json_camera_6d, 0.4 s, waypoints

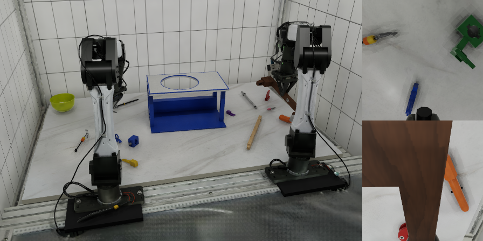R 408 -110 1298, 0 87 49, 94 -17 31, 12. L -273 -45 1238, -25 81 53, 43 -40 81, 11. Camera 685, 0 -87 -49
{"right": {"position": [0.408, -0.110, 1.298], "rotation": [-0.352, -0.455, 0.818, 0.936, -0.171, 0.308], "gripper": 0.012}, "left": {"position": [-0.273, -0.045, 1.238], "rotation": [-0.865, -0.433, 0.252, 0.435, -0.398, 0.808], "gripper": 0.011}}

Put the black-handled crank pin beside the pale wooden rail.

{"right": {"position": [0.408, -0.110, 1.298], "rotation": [-0.352, -0.456, 0.817, 0.936, -0.172, 0.308], "gripper": 0.000}, "left": {"position": [-0.156, -0.053, 1.196], "rotation": [-0.537, -0.613, 0.580, 0.832, -0.270, 0.484], "gripper": 0.000}}
